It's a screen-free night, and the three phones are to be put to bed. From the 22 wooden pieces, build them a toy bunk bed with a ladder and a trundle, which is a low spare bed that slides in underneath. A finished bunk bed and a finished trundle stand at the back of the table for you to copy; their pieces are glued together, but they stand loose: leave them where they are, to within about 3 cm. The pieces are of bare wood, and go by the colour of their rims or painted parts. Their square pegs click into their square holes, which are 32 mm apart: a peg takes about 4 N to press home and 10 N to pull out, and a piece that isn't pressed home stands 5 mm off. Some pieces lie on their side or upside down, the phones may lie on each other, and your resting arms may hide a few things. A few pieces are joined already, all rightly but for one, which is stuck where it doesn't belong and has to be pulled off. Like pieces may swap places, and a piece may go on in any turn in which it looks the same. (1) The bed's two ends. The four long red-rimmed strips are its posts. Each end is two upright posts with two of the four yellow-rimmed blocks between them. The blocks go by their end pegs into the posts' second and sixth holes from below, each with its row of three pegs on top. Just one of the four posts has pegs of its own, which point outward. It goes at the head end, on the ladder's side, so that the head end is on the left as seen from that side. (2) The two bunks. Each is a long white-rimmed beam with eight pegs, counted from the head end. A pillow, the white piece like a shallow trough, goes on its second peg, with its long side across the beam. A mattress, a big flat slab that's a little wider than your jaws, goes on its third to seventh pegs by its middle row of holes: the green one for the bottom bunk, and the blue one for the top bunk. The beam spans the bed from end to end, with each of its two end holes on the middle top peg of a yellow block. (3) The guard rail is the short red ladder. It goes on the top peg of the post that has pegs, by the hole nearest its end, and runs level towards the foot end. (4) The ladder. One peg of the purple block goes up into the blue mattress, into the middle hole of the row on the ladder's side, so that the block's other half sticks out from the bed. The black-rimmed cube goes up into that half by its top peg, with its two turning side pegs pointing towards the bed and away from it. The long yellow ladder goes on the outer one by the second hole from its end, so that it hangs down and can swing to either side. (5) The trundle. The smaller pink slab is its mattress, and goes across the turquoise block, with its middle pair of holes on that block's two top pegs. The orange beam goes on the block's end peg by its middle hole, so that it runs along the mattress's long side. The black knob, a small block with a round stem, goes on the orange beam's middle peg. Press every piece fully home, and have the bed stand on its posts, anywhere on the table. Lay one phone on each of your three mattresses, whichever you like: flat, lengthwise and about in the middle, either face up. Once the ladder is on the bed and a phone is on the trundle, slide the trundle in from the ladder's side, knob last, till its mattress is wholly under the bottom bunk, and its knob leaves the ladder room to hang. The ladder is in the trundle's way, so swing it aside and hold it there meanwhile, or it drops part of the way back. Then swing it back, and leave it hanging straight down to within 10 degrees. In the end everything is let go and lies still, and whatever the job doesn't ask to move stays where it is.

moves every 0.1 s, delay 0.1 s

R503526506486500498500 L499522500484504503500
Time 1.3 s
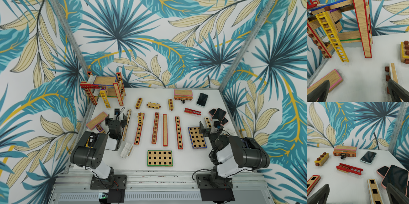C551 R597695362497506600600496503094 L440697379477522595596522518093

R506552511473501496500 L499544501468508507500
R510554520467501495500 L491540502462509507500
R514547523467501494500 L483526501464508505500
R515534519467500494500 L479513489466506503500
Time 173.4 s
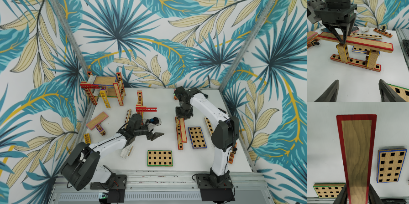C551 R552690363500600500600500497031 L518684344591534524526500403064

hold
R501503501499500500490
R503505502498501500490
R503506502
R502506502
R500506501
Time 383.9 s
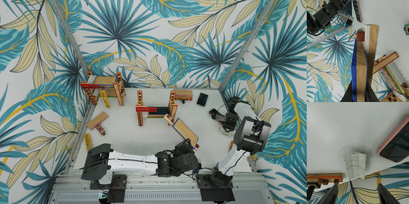C551 R637707356524597493549494587065 L549666318550535579442581501016

R505507493494499500500 L467495523514499530490
R505507492494499501500 L469489524512496522490
R504506493494499501500 L477486517509496512490
R502503495496499501500 L483486510507496507490
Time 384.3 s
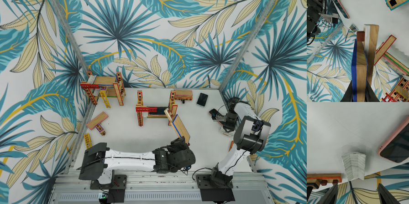C551 R638709355524597490549497587065 L543668323544539581424564510016

R500499497 L486486507506496503490
R499497499 L487487507505495502490
R500497500 L487487507505495501490
R500498501 L487487507504495500490
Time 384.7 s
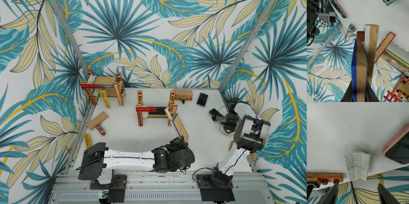C551 R638710354523597488548499588065 L543668323543539581422562512016

L489487506504495499490
L491491506503496500490
L495496504502497500490
L498500502
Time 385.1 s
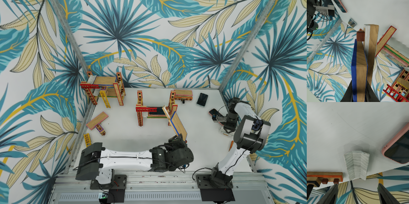C551 R638709355523597488548499588065 L540664325541536584422562511016

hold
hold
L501502499
L501502499
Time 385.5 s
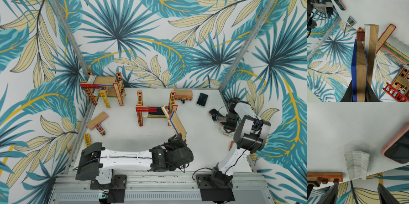C551 R639709355523597489548499588065 L540664325540536584422562510016

L501502499
L501502499
L501502499
L501501499
L501501499
R503506503502500499500
R506513505503499498500 L501501499
R506513505503499498500
R506517501
R505518499
R505519498
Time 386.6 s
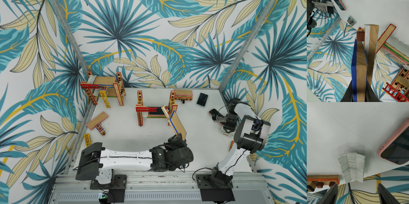C551 R640712356525597492548495588065 L540664325540536584422562510016

R504519496498499500500
R503518495497499500500
R501517493497500501500
R501516492496500501500
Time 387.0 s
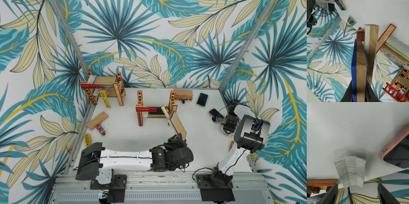C551 R641715355525597491548496588065 L540664325540536584422562510016

R501516491496500501500
R501514493497500501500
R500512494497499501500
R500510495
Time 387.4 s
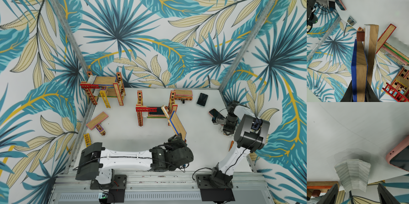C551 R641717354524597490548497587065 L540664325540536584422562510016

R499509496
R499509496
R499509495
R500508496
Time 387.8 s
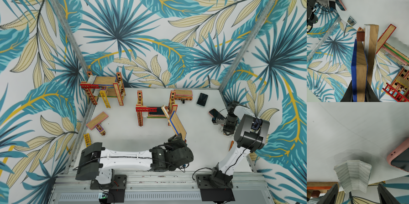C551 R641718354524597489548498588065 L540664325540536584422562510016

R500504498
hold
R501500500500500499460
R500500500500500499460
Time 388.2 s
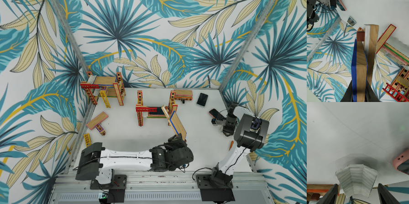C551 R641719353523596488547499588047 L540664325540536584422562510016

R500500499500500500460
R500500499500500500460
R500500499500500500460
R500500499500500500460
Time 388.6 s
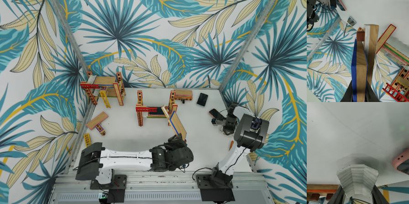C551 R641719353524596488547499588043 L540664325540536584422562510016

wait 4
R498489495498500501490
R496478490495499503490
R493468494497498504490
R491458501501497505490
R479450519508492506490
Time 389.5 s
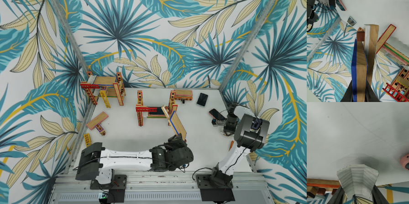C551 R640716351521596484546505589043 L540664325540536584422562510016

R466446530512488508490
R450443537515482510490
R435443539517478512490
R428443533517476513490
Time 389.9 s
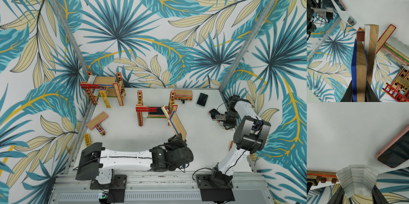C551 R630703361517599498533496594043 L540664325540536584422562510016

R427441529517476514490
R427440523517475514490
R425440519518475515490
R423440510517474516490
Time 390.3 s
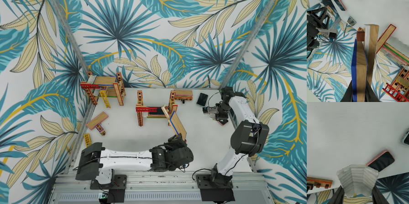C551 R610689370504599516510484598043 L540664325540536584422562510016

R422438505517473516490
R422437499517473516490
R422436494517473516490
R423435487517472517490
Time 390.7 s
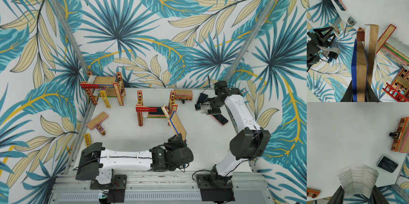C551 R588675372487595528486470595043 L540664325540536584422562510016

R425434482517472517490
R427434474517472518490
R429434469516471518490
R432434463516471518490
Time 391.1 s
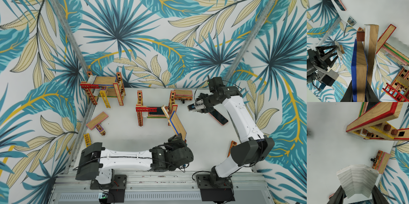C551 R567661366466588533466456583043 L540664325540536584422562510016

R435434459516472518490
R443439457515475517490
R451442457514477516490
R462450466512482514490
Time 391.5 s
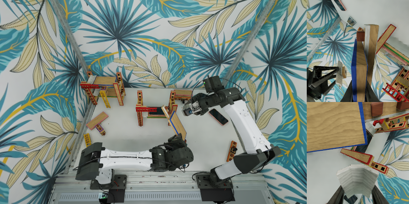C551 R549647356447579533453441566043 L540664325540536584422562510016

R469457473511486512490
R473465483510491511490
R473469489510494510490
R473481491507495509490
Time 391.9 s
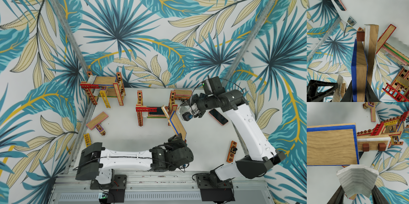C551 R542641350440574531450435556043 L540664325540536584422562510016

R474494490503495507490
R482497492501497505490
R488490496502499505490
R493483499504500506490
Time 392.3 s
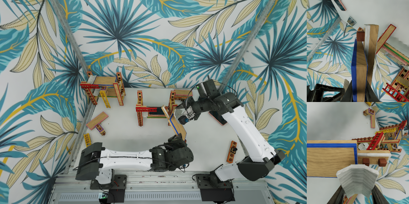C551 R537644348438573528448435555043 L540664325540536584422562510016

R494483499504500506490
R494483498503500506490
R494484498503500506490
R494484497503500505490
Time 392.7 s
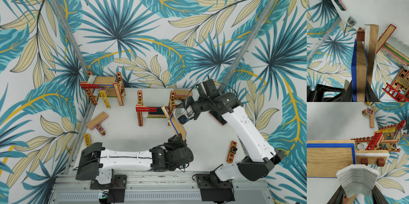C551 R537643349437572529449434555043 L540664325540536584422562510016

R495486497503500504490
R497489497502499503490
R499492499
R499496500
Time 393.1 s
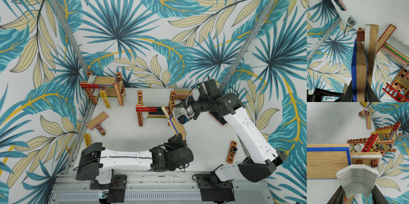C551 R535640348435570531451431553043 L540664325540536584422562510016

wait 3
R498502501
R496504502498499499490
R494506503
R495507503
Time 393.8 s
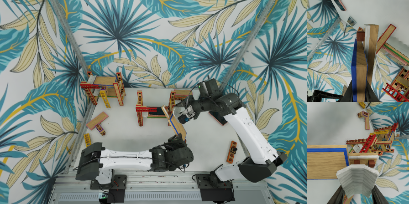C551 R535639348434568531451430552043 L540664325540536584422562510016

R495510502497499498490
R496509502497499498490
R496509502497499498490
R497508501497499498490
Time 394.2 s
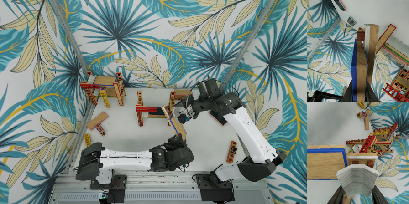C551 R534639348434569530451430552043 L540664325540536584422562510016

R497508501
R498507500
R499505499
R500503499
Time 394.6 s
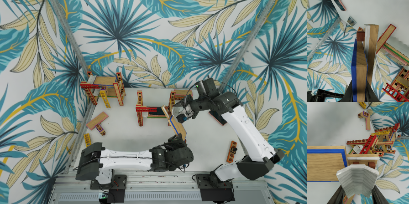C551 R534641349435570529450432553043 L540664325540536584422562510016

hold
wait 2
R498502500
R495504501
R495504501
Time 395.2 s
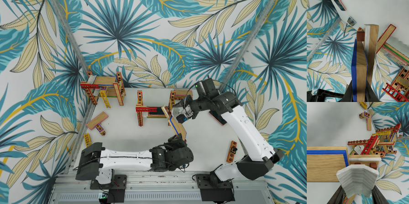C551 R533641348435570528449432553043 L540664325540536584422562510016

R495505503
R495507504
R494509505
R494510505
